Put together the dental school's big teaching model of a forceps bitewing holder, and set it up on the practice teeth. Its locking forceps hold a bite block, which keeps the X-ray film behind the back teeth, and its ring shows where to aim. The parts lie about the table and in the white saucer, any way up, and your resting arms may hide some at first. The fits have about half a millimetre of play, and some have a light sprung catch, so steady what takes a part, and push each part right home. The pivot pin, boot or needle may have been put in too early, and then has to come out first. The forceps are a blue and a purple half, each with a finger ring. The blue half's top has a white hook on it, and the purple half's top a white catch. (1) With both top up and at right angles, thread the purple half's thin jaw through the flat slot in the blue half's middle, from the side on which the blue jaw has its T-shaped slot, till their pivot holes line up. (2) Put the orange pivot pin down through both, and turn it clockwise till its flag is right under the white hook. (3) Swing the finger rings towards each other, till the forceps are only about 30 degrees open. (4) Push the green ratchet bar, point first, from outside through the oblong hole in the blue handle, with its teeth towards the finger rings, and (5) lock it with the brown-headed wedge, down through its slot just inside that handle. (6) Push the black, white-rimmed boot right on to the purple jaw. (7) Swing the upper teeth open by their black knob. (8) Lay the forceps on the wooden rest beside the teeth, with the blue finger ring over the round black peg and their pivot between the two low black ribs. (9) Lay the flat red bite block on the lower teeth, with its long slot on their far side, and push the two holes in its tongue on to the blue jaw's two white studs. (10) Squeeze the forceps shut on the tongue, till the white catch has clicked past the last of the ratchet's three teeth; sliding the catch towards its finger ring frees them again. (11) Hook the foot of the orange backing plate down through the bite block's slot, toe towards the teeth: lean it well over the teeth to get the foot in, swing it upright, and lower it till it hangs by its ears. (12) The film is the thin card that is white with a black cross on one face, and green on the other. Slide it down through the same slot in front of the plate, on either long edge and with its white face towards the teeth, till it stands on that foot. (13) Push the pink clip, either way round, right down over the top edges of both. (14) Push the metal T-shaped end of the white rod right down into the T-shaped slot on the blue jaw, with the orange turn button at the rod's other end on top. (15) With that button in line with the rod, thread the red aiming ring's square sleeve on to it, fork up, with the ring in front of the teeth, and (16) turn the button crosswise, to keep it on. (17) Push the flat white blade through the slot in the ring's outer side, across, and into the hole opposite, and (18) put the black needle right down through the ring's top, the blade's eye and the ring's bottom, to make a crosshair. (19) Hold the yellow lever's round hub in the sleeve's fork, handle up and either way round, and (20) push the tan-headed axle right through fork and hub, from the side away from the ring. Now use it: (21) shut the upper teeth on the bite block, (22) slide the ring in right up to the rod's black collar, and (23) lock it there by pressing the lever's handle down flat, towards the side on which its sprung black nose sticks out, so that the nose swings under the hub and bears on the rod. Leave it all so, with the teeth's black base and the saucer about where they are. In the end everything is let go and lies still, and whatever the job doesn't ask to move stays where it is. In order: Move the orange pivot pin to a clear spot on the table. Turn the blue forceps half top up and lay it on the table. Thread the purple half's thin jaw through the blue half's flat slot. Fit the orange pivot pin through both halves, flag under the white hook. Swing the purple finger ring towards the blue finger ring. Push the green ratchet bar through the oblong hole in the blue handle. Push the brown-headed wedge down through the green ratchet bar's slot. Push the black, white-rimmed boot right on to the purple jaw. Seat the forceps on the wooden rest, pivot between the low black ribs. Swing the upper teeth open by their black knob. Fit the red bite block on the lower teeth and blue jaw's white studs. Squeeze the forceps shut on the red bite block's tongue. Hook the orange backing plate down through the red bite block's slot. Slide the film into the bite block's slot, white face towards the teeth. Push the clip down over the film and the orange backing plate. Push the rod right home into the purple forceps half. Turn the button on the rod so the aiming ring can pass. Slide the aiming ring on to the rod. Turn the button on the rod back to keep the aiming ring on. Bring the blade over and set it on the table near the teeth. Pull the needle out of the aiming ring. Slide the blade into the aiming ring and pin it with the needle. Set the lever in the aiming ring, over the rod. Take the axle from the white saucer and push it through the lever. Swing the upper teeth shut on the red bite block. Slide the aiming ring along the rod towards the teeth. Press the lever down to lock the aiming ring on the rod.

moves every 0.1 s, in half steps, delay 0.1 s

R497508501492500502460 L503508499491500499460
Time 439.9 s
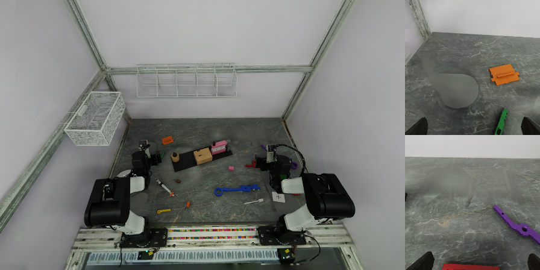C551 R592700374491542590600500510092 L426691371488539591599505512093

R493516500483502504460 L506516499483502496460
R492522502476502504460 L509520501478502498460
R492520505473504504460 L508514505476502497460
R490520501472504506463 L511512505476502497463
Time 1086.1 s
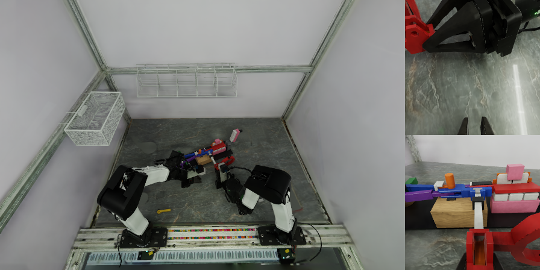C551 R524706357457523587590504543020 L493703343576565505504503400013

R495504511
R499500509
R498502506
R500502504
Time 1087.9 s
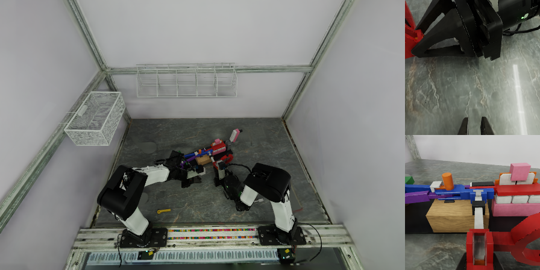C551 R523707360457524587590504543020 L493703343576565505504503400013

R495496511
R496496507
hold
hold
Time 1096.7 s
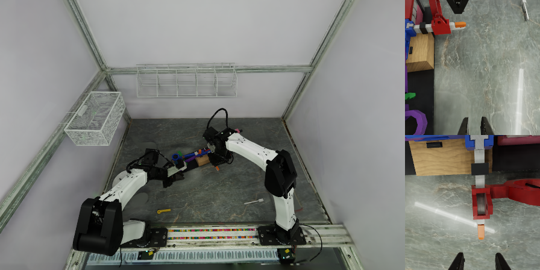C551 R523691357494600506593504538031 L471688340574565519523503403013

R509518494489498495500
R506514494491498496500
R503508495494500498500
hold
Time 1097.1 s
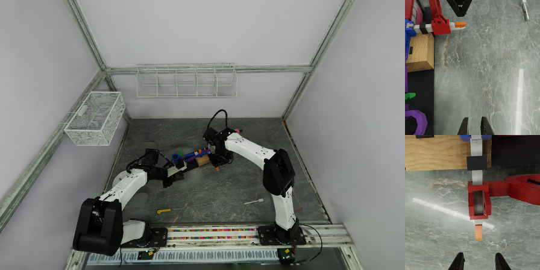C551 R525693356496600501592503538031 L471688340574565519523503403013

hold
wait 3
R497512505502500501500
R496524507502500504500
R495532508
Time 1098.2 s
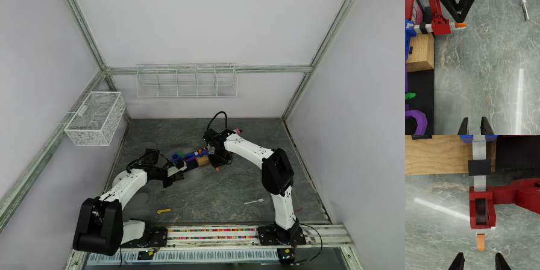C551 R524697357494600501592505538031 L471688340574565519523503403013

R504526498
R503522499500500500500
R501520498
R501518498
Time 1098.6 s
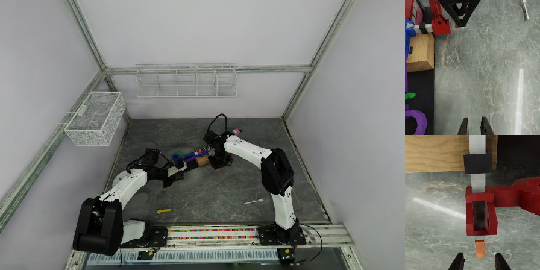C551 R524699357494600501592505538031 L471688340574565519523503403013

R502516497
R501510498
R501510498
R501510498
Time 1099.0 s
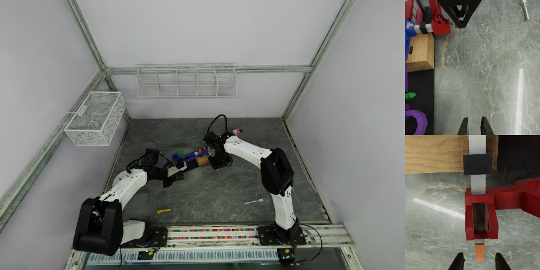C551 R524700357494600501592505538031 L471688340573565519523503403013

R501510498
R502508497
R501506498
hold
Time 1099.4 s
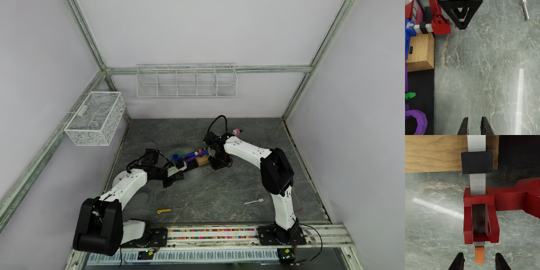C551 R525702356495600500592505538031 L471688340573565519523503403013

hold
hold
hold
hold
R501498498498498499474
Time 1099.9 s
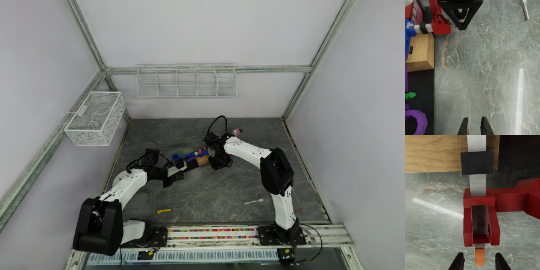C551 R524702357494600501592505538031 L471688340573565519523503403013

R501498498498498499474
R501498498498500499489
hold
hold
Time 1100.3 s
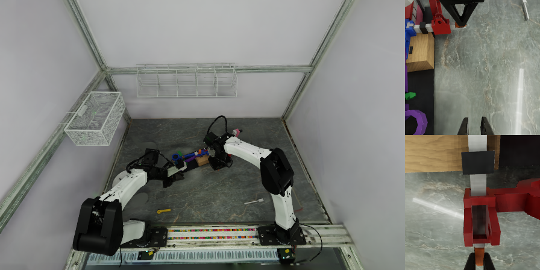C551 R524702357494600501592505538008 L471688340573565519523503403013

hold
R500498500500488500500
R500500500501476498500
R500500500503464499500
R500500500503458499500
R502500501503454499500
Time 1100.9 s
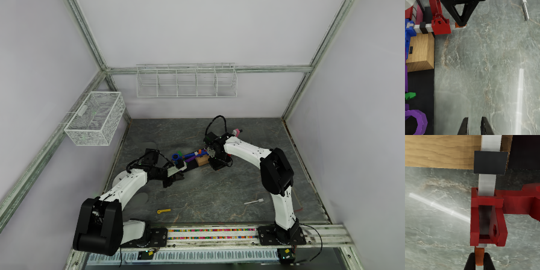C551 R525702357495600500587505550008 L471688340573565519523503403013

R502500501503452499500
R502500501503446499500
R502500501503444499500
R502500501503442499500
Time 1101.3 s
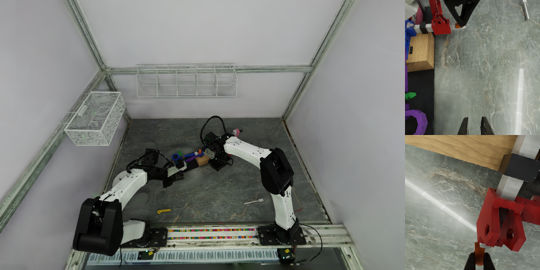C551 R524702357495600499572504569008 L471688340573565519523503403013

R502500501503440499500
R502500501503440499500
R502500501503440499500
R503500502503440499500
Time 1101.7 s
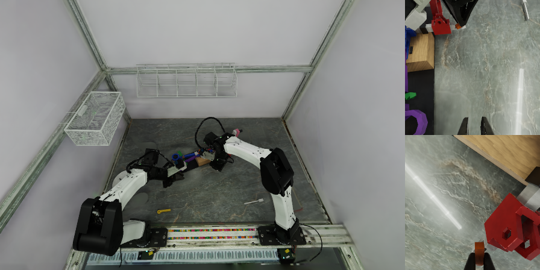C551 R524702358496600499550503587008 L471688340573565519523503403013

R503500502503440499500
R502500501503440499500
R502500501503440499500
R502500501503440499500
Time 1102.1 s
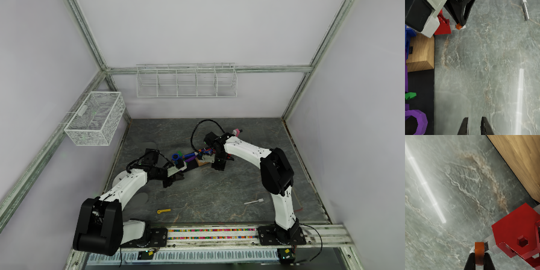C551 R524702359497600498524502597008 L471688340573565519523503403013

R502500501503440499500
R502500501503440499500
R502500501503440499500
R502500501503448499500
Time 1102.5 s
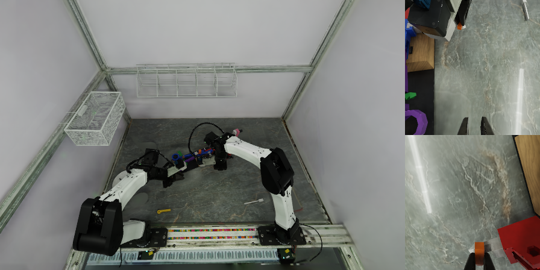C551 R524702359498600498495502600008 L471688340573565519523503403013

R502500501500454500500
R501500503500460500500
R499500502500462500500
R499500502502466501500
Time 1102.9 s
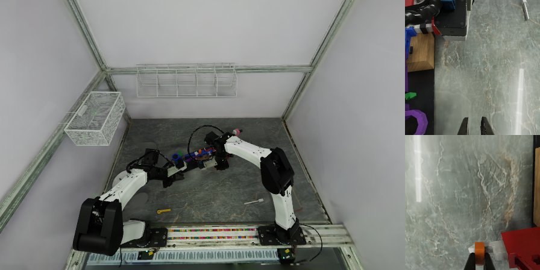C551 R524702360499600498475502597008 L471688340573565519523503403013

R497500501502468501500
R497500501502476501500
R497500501502484501500
R497500501500492500500
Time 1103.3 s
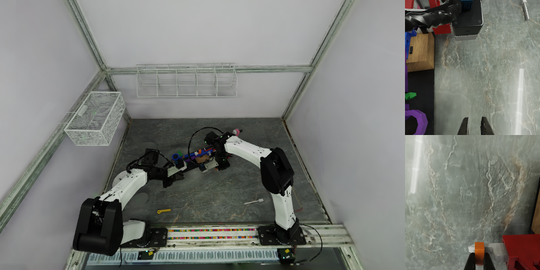C551 R523702360500600498463502593008 L471688340573565519523503403013

hold
hold
R497500501502498501505
R497500501502498501505
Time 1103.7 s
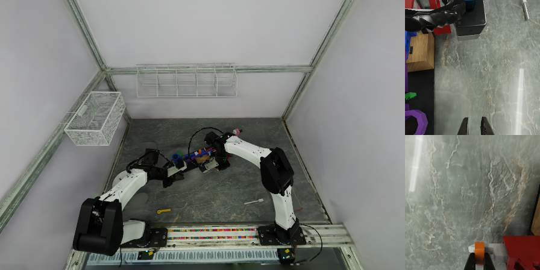C551 R523702360500600498462502592009 L471688340573565519523503403013

hold
hold
hold
hold
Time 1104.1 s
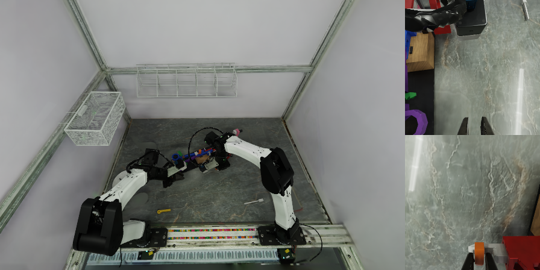C551 R523702360500600498461501592012 L471688340573565519523503403013

R501494498
R505488496498500499500
R507482493497500498500
R512474489495500497500
R505458496498500499500
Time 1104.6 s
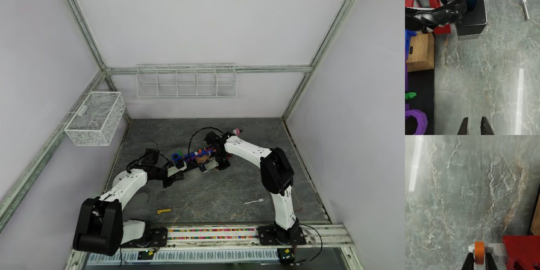C551 R523701360500600498461502592012 L471688340573565519523503403013

R499446502502500501500
R499454502
R502470497
R508484491
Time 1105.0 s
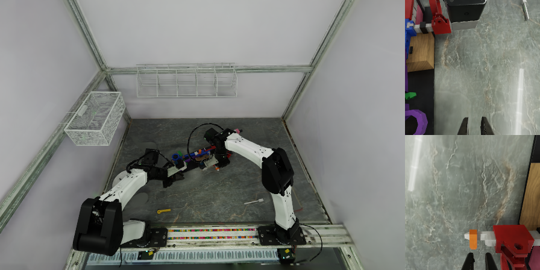C551 R522696361499600499461501592012 L471688340573565519523503403013

R507484493
R506484494
R505484496
R501484498
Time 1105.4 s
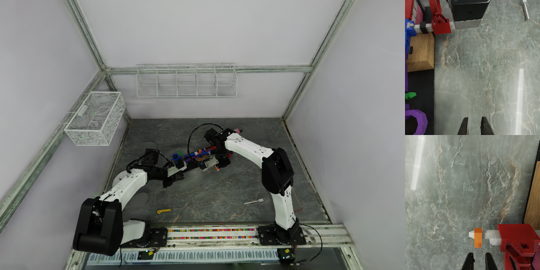C551 R523696360501600497461503592012 L471688340573565519523503403013

R499484502
R498488503
R498492503
hold
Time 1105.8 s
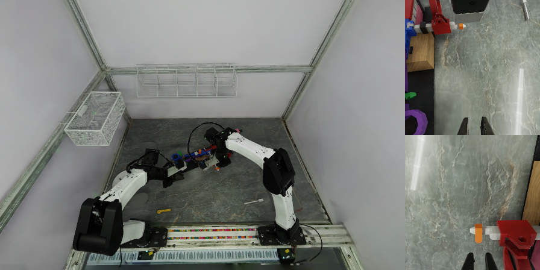C551 R523694360500600498461502592012 L471688340573565519523503403013

hold
hold
L502512478497494508515
L505524456492488516515
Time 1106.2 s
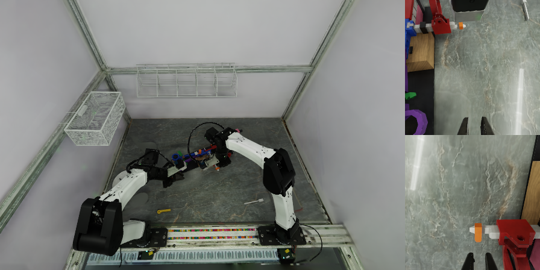C551 R523694360500600498461501592012 L471689339573566520524502403019

L531520451495488516508
L560506465501492513500
L576504482505492508500
L549500501504488505500
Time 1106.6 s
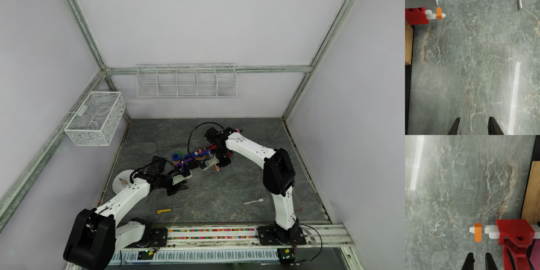C551 R523694360499600498461501592012 L479692329568572516521502402027

L549500505505486503500
L557498503506488502500
L578504486506496502500
L559504493504494500500
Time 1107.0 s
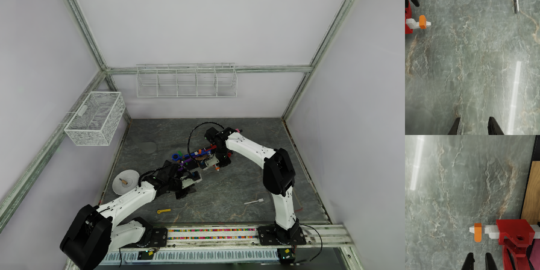C551 R523694360500600498461501592012 L489694326566574516521503402027

L559502500506492499500
L567500500506492499500
L584502492507496497500
L568494501508494495500
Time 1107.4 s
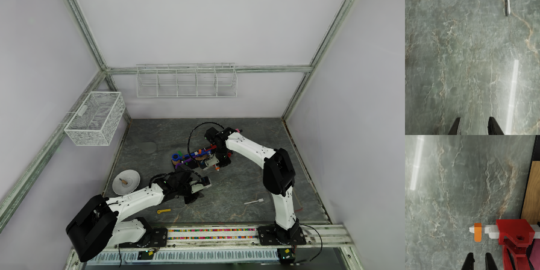C551 R523694360500600498461501592012 L498698321563576514519502402027

L573482511510492492500
L587476513512492489500
L603480506512496489500
L581480507509496489500
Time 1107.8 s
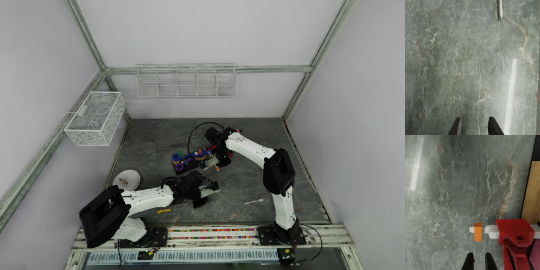C551 R523694360500600498461501592012 L508701318562577514518503402027

L579480510509494489500
L586480507508494488500
L603486499508496488500
L609488496508498488500
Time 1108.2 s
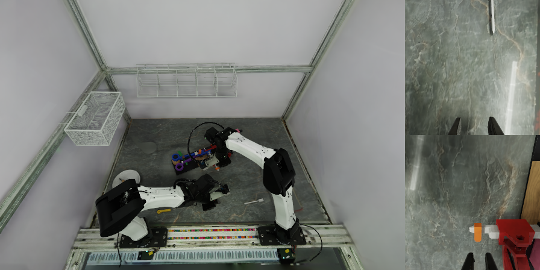C551 R523694360500600498461501592012 L519703316562577513517504401027

L609488501506496487500
L608486505507496485500
L608486505505496484500
L608488505504496486500
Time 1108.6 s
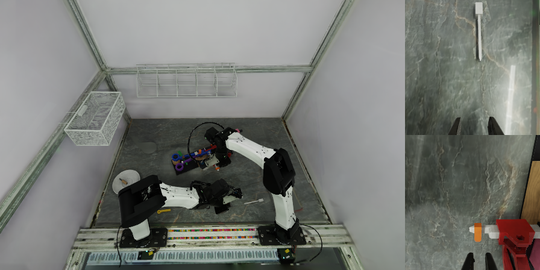C551 R523694360500600498461501592012 L533706314564576513515504401027

L604486508504496486500
L580482509506496487500
L566482512505496489500
L560482514505496489500
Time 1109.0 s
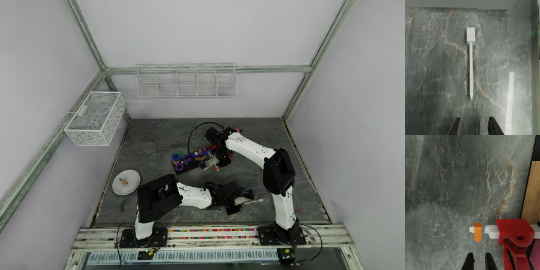C551 R523694360500600498461501592012 L544707314565575513515504401027

L563482517504496491500
L556484512504496491500
L548484510503498492500
L539486506503498492500
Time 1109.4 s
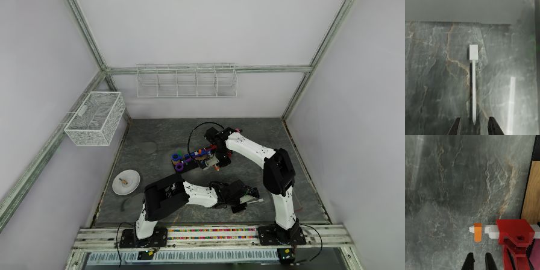C551 R523694360500600498461501592012 L550707316567573514516504401027

L536486507502498494500
L536486507503498495500
L537486505503498495500
L534488505503498495500
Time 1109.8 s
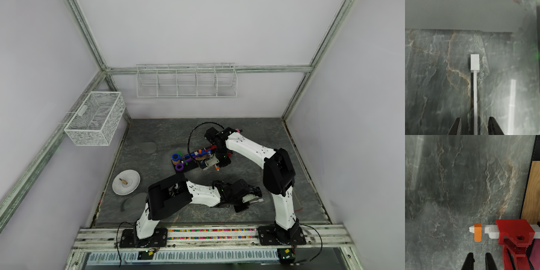C551 R523694360500600498461501592012 L554707317568572514516504401027

L525492502
L521492501
L516490501
L518488502
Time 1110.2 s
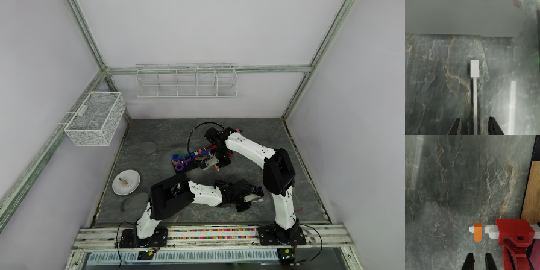C551 R523694360500600498461501592012 L555707317568572514516504401027

L518488502
L518488502
L514490500
L507496500
hold
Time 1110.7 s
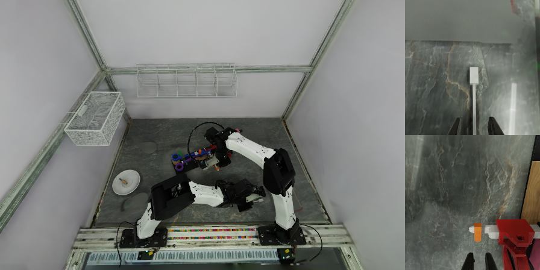C551 R523694360500600498461501592012 L557706317569571515517505401027

hold
hold
hold
hold
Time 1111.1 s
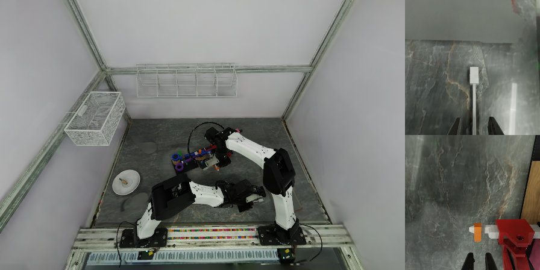C551 R523694360500600498461501592012 L557706317569571515517505402027

L515508503499500494500
L526516505499500494500
L532520506498500492500
L527512506499502490500
L524506503501502491500
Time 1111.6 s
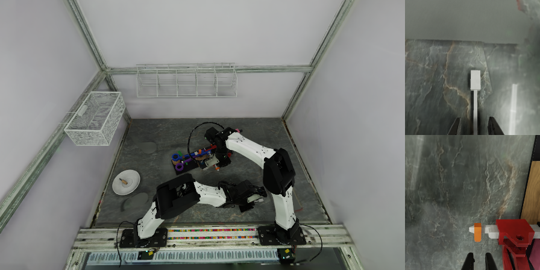C551 R523694360500600498461501592012 L560711318569571515518504402027

L522500502500502493500
L522500502500502493500
L519504500
L513504499
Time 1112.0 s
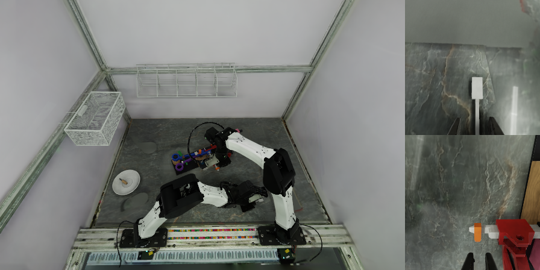C551 R523694360500600498461501592012 L562712319570570516518504402027

L514504497
L517502499
L517498499
L512498496
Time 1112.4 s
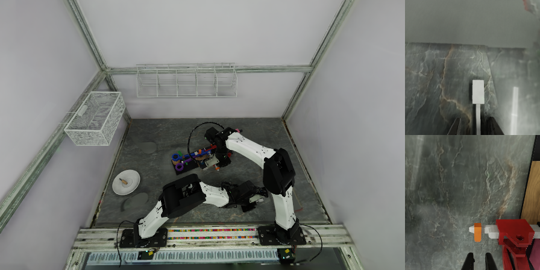C551 R523694360500600498461501592012 L564714320570570516518504402027

L508496495
L506496494
L506496494
L506496494
L505498496
L503498495
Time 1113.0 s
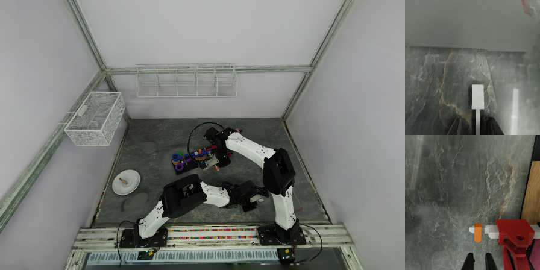C551 R523694360500600498461501592012 L564713319571569516518504402027

hold
hold
hold
hold
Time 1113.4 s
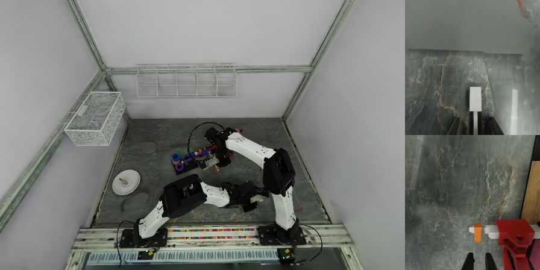C551 R523694360500600498461501592012 L565713319572568515517503402027

hold
L497502501499500502473
L497502501499500502473
L497502501501500503490
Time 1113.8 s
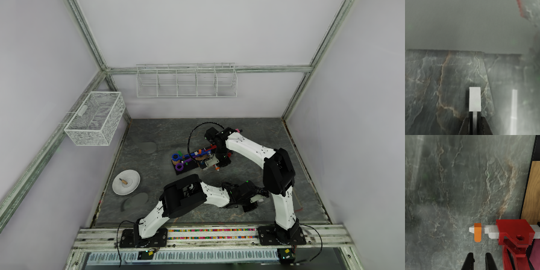C551 R523694360500600498461501592012 L565713319572568515517503401003

hold
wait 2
R508474491495502497500
R517450480492502495500
R536432492495510497500
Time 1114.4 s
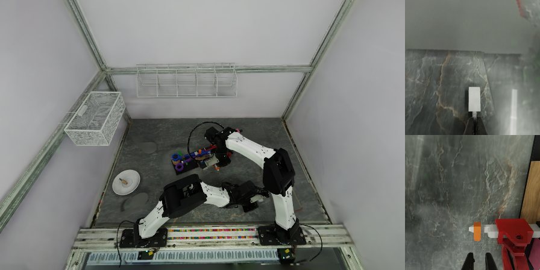C551 R523691361499600499461501592012 L565713319572568514517503401003

R557432501498516499500
R565438506500520500500
R578440507502524504500
R582444505504526505500
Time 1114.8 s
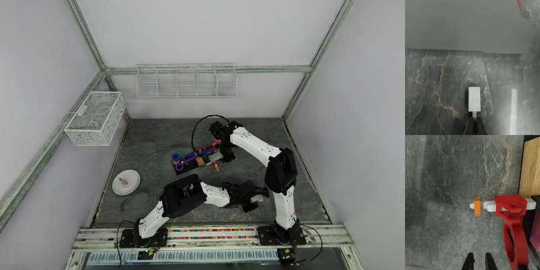C551 R531685363500600497469503595012 L565713319571569514517503401003

R590452503502526504500
R573468497501522503500
R573478494499522502500
R576482492497522501500
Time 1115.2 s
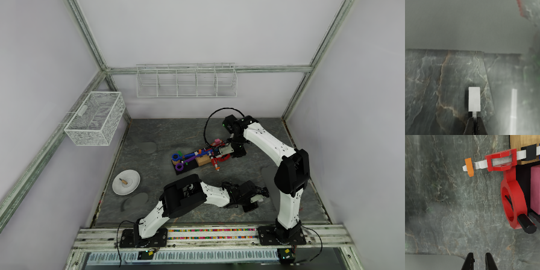C551 R544681366499600499482501598012 L565713319571569514517503401003

R588480497499526502500
R572476499501522503500
R573478497501522503500
R574480495501522503500
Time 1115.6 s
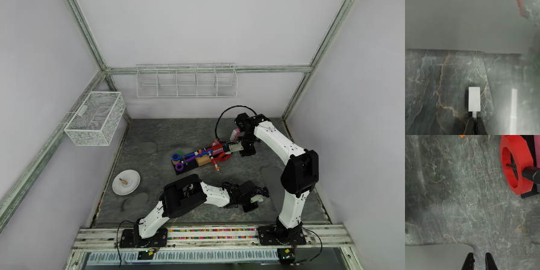C551 R557680368499600499495501600012 L565713319571569514517503401003

R581484495501524503500
R570482495501520503500
R558484495502518504500
R545486493502514504500
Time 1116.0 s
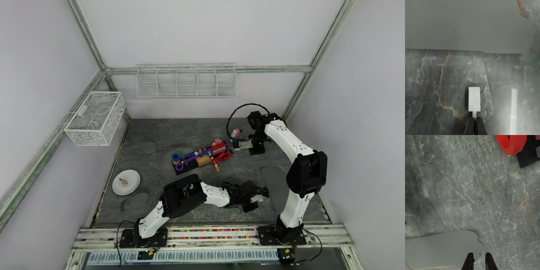C551 R569680370499600499508501600012 L565713319571569514517503401003

R541486491501512503500
R535484494502510504500
R530484493502510504500
R518484490502504504500
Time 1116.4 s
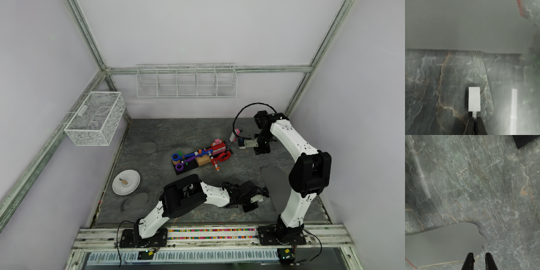C551 R575680370499600498515502599012 L565713319571569514517503401003

R514484490502504504500
R514484490
R516484489502504504500
R518484490502504504500
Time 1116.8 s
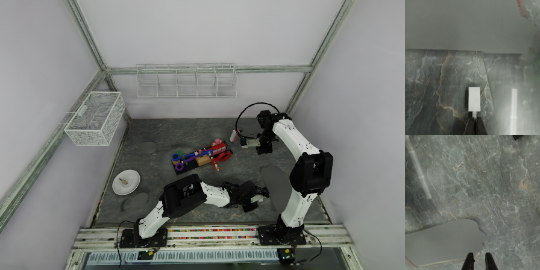C551 R578680371499600499517502598012 L565713319571569514517503401003

R518484490502504504500
R512484489
R505484489
R500484488
